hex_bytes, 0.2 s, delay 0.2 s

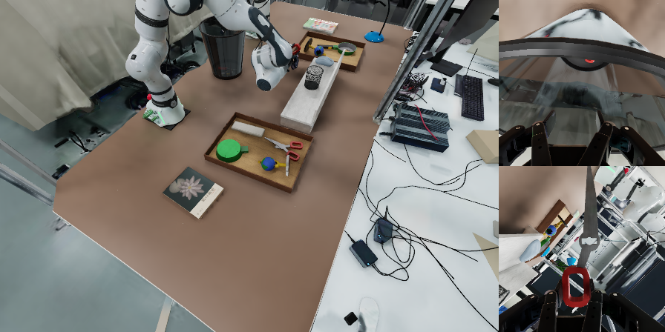R 229 621 1172, 49 1 87, -59 -73 34, 40. L -146 608 1370, -54 79 29, -38 8 -92, 65. Camera 866, -1 82 57, 100 1 0

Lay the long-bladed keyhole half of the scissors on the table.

87C7DF81A8968AD6DFFFF78878C6C57FA81E804408
